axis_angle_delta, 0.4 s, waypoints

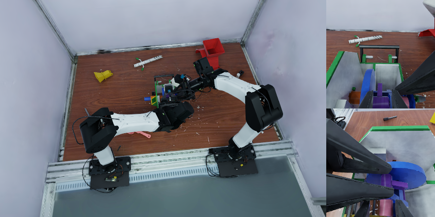R 272 -39 158, -7 86 -50, 100 5 -5, 29. L 266 -6 173, 95 1 -32, 2 -100 1, 21. Camera -199 45 936, 46 -2 -89, -9 -100 -2

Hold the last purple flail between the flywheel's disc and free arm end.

right position: 0.2 -0.2 0.0; rotation: -0.61 -0.26 -0.75 0.8; gripper: 2.8
left rotation: -0.68 0.31 -0.66 0.1; gripper: 2.1
